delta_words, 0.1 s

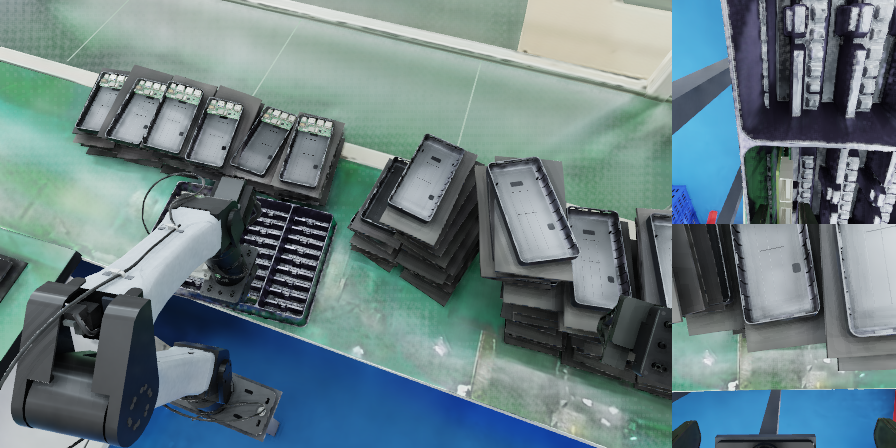R 340 453 116, 15 89 43, 94 0 -34, 92. L -172 721 270, -2 100 -5, 24 5 97, 17. Camera 758, 0 87 50, 100 0 0

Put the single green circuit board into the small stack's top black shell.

R right 0 L right 0 tipaway 0 close 17
